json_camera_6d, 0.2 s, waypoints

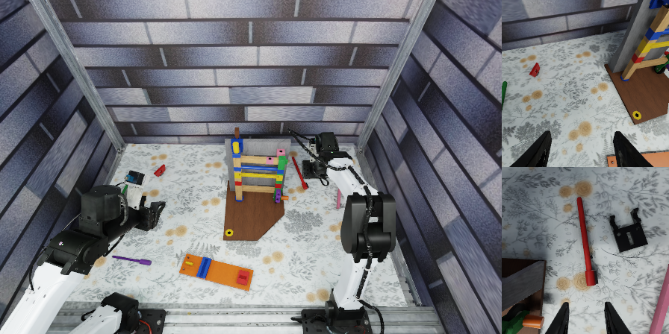R 226 20 965, -8 15 99, 100 -1 8, 36. L -279 101 714, 24 -24 94, 95 23 -19, 60. Camera 875, 0 -64 -77
{"right": {"position": [0.226, 0.020, 0.965], "rotation": [-0.026, -0.988, 0.150, 0.997, -0.013, 0.081], "gripper": 0.036}, "left": {"position": [-0.279, 0.101, 0.714], "rotation": [0.174, -0.942, -0.286, 0.954, 0.234, -0.189], "gripper": 0.060}}

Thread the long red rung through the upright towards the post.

{"right": {"position": [0.222, 0.015, 1.016], "rotation": [-0.145, -0.977, 0.156, 0.986, -0.129, 0.108], "gripper": 0.036}, "left": {"position": [-0.279, 0.101, 0.714], "rotation": [0.175, -0.942, -0.287, 0.954, 0.235, -0.188], "gripper": 0.061}}
